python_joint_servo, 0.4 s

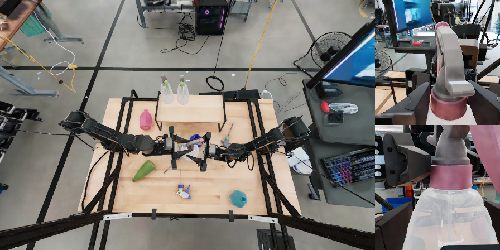R joints 20 97 42 63 28 -4, -67 3 265, 17 98 11, 98 -18 2, 67. L joints -16 85 52 30 -25 0, -68 2 307, 13 -99 -5, -99 -13 0, 33. Camera -253 8 928, 42 1 -91, 1 -100 0
right.servo_j([0.341, 1.684, 0.735, 1.092, 0.496, -0.069])
right.gripper.move(0.067)
left.servo_j([-0.278, 1.476, 0.908, 0.525, -0.429, -0.004])
left.gripper.move(0.033)

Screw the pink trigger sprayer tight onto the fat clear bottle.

right.servo_j([0.302, 1.665, 0.716, 1.083, 0.386, -0.056])
right.gripper.move(0.031)
left.servo_j([-0.243, 1.463, 0.885, 0.532, -0.333, 0.008])
left.gripper.move(0.000)
